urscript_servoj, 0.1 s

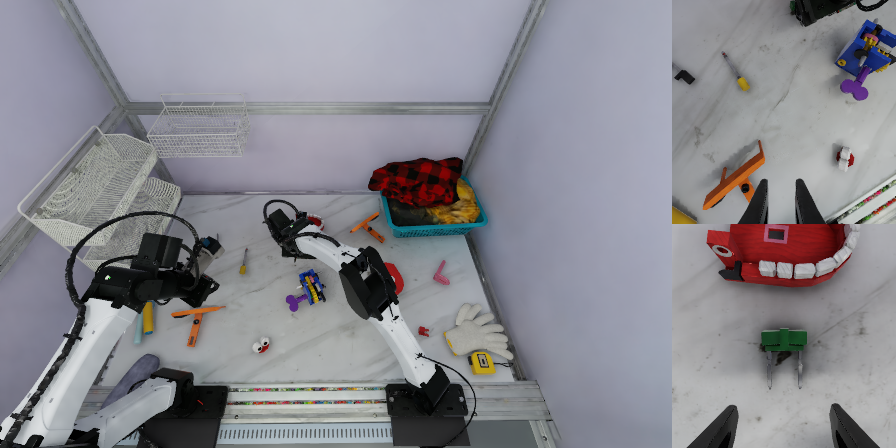R joints 44 140 121 -52 19 44, 432 35 55, 44 -2 -90, -6 -100 -1, 64. L joints -10 57 62 -67 11 18, 225 232 221, 42 -26 -87, -51 -86 1, 18. Camera -105 -70 883, 62 -1 -79, -1 -100 1
servoj([0.7662, 2.4352, 2.1104, -0.9057, 0.3243, 0.7708]) # right
rq_move(77) # right
servoj([-0.1697, 0.9993, 1.0855, -1.1667, 0.1856, 0.3168]) # left
rq_move(205) # left

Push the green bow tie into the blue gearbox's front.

servoj([0.7663, 2.4327, 2.1049, -0.9057, 0.3209, 0.7705]) # right
rq_move(78) # right
rq_move(204) # left
